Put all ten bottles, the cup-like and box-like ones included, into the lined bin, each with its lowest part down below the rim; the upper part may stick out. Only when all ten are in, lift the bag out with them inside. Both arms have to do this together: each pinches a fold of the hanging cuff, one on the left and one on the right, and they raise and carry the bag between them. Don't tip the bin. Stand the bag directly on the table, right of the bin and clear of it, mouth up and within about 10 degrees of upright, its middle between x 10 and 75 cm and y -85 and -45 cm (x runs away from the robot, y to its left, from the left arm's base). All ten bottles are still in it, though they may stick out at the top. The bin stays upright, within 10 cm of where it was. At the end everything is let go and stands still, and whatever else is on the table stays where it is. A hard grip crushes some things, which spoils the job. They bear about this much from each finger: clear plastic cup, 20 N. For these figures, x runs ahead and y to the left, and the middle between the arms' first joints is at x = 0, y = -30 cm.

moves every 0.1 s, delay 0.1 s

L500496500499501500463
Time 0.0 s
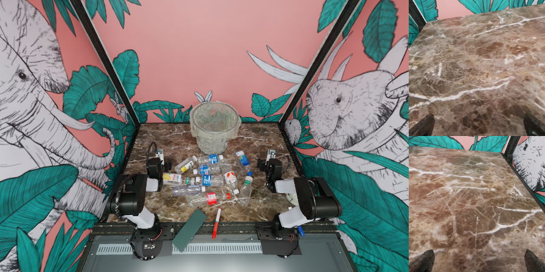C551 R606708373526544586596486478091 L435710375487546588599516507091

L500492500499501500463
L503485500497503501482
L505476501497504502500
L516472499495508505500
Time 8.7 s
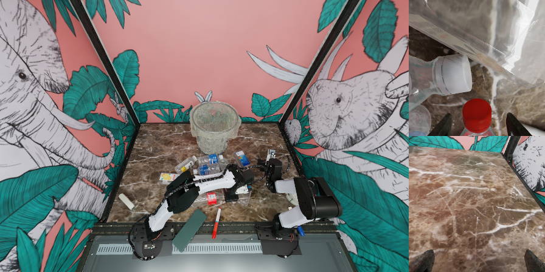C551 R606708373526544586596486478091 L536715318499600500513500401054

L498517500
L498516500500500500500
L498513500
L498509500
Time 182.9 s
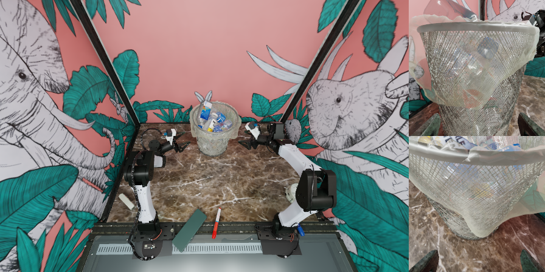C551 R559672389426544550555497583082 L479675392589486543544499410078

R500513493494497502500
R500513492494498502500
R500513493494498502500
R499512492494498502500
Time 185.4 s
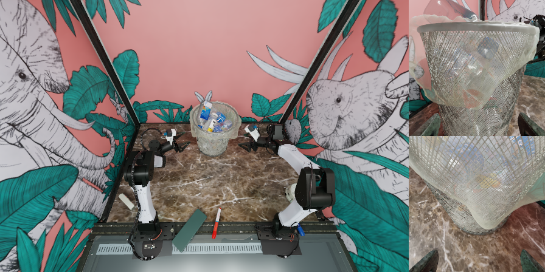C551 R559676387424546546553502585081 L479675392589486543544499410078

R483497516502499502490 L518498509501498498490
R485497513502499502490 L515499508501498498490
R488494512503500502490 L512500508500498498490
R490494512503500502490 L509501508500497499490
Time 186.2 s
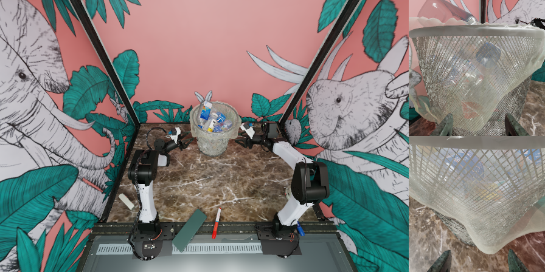C551 R553676393422544544551503586052 L486673395588483544545500411047

R492495509503501501490 L507504506499498500490
R492496509503500501490 L508503506499498500494
R493496509502501501494 L508502506
R495497508 L506503505
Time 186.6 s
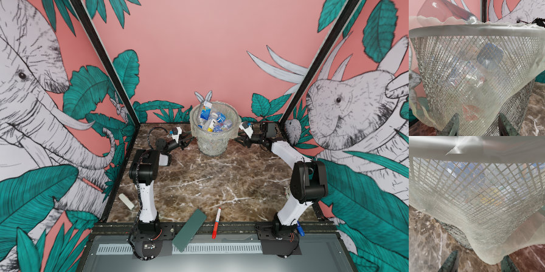C551 R551676393421543544550503587040 L487673396588482545545500411038

R496496507 L503504504
R497496506 L502505504
R497496506 L502505504
R497496506 L502505504
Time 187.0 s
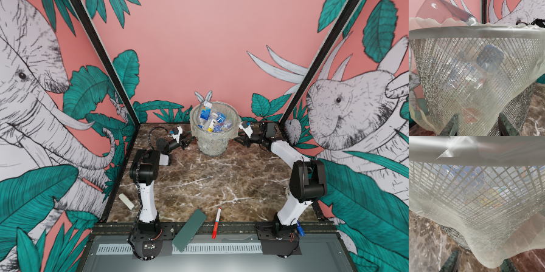C551 R551676394421542544550503587039 L488673396587482545546500411038

R497496506 L502505504
R497496506 L502504503
R497497506 L502504503
R497497505 L502502501
R498498505 L502502501
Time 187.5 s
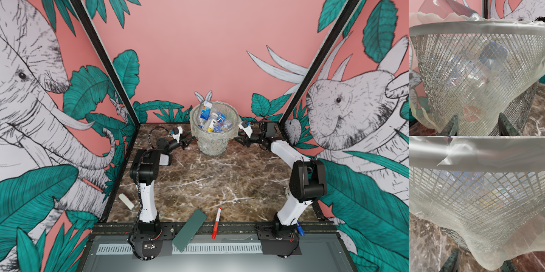C551 R550676394421542544550503587039 L488674397587483546546499411038

R499498505 L502501500
R500498504 L502501500
R500498504 L503501500
R500498504 L502501500
R500498504 L502501500
R499499504 L502501500
R499499504 L502501500
R499499503 L502501500
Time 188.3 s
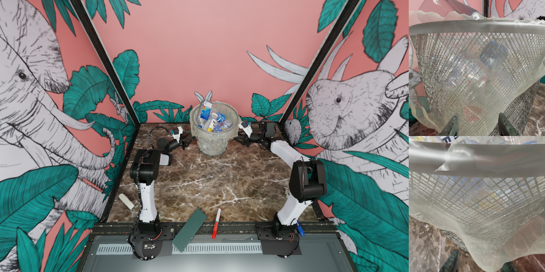C551 R550675395421542545550503586039 L488674397587483546547499412038

R500499503
R500499502
R500500502
hold
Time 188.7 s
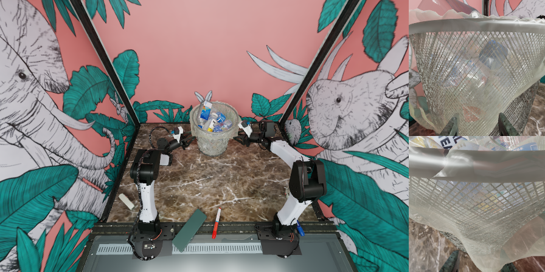C551 R550675395421541545551502586039 L489674397587483546547499412038

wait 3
R500500501501500500461 L500500500500500500462
R500500501500500500461 L500500500500500500462
R500500500500500500485 L500500500500500500485
hold
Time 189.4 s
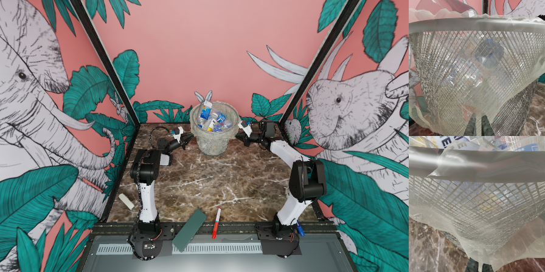C551 R550675395421541545550502586003 L489674397587483546546499411003

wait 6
R501495500502500500498 L499494499502500499497
R501489499503500500498 L500488498503500499497
R500482498504500500498 L500481497505500499497
R500475497506500500498 L500474496506500500497
R501467497505500500498 L499466496506500499497
R500459496505500500498 L499458496505500499497
R500451495506500500498 L500450495506500499497
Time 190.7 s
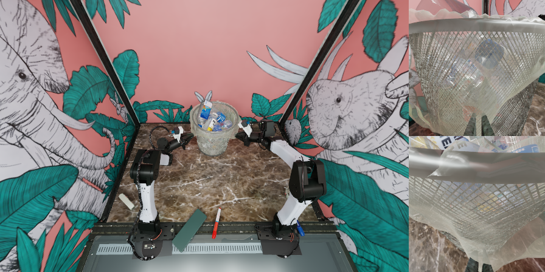C551 R550674395421542545551502586003 L489674397587483546546498411003

R500445495507500500498 L500444494507500499497
R500441494508500500498 L499439493508500499497
R500440493507500500498 L499438493508500500497
R500437492507500501498 L499435492508501500497
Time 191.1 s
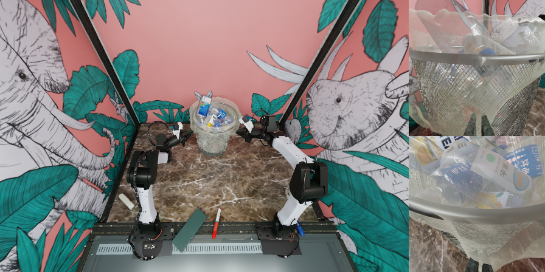C551 R550665395421543545551503586003 L489665397587484546546497411003

R499435491508500501498 L499433492508501500497
R499433490508501501498 L498430492508502500498
R498433489507501501498 L499429491507502500498
R497430488507502502498 L499426491507503501498
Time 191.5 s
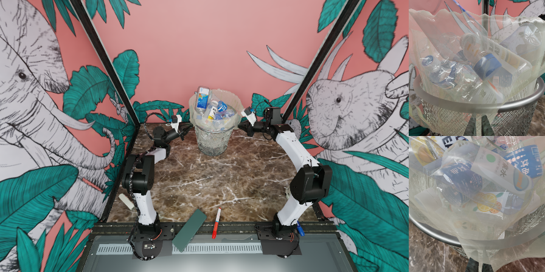C551 R550650396422541547552501585003 L489649398588483545546499411003

R496428487507502502498 L497423491508503501497
R496429485507503503498 L497422491508504502498
R496430484506503503498 L498423490507505502497
R496433482506503504498 L498425489507505503498
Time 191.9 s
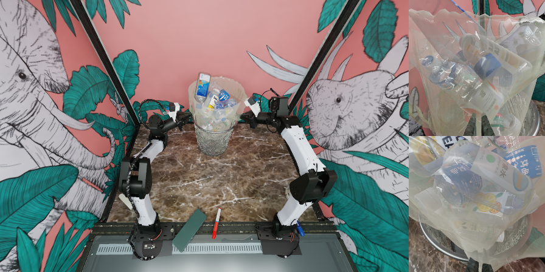C551 R550633395423538552555497584003 L489632399589482541543504410003

R497435481506503504498 L499426487507505503497
R498440478506503504498 L501429485506505503498
R500443475505504504498 L503433483506506503498
R505449469504505504498 L508439479505507503498
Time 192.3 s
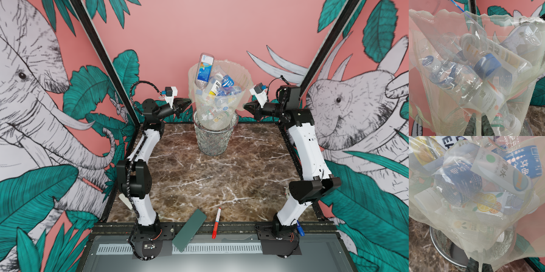C551 R550613391425532558559492580003 L490610398592481535538512408003

R510454465503506503498 L513445476504508503498
R516460458502506503499 L519453471503508502498
R521459450503507502498 L523454465504508501498
R523464446504506501498 L527460462504508501498
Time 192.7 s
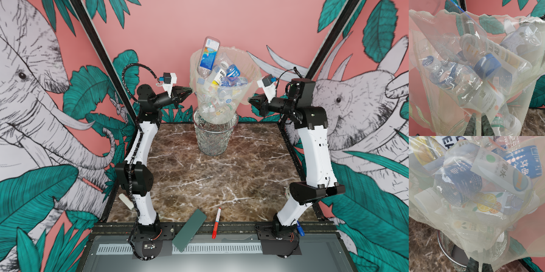C551 R552600383428528564564491576003 L493594394594482529532516407003

R524468447504506500498 L528465462505508500498
R519475456504504500498 L523473468504506500498
R520481458503504500498 L523480470503506500498
R521483458504504500498 L524481469504506499498
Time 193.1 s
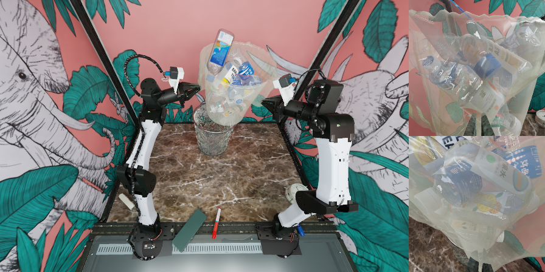C551 R560592370434527570570491570003 L502587386596483521524517404003

R519483459505503499498 L523482469505505499498
R521484456505503499498 L525483466506505498498
R521485456506503498498 L524484465506505498498
R518486458507502498498 L521485466507504498498
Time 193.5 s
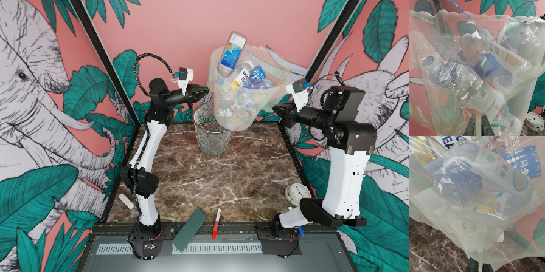C551 R569591361439530574576493565003 L511587381597483515517514402003

R518491457507502498498 L521490465507505497498
R518495458506502498498 L522496466506505497498
R516496462506501497498 L519498469506504496498
R514500465506501497498 L518503472506504496498
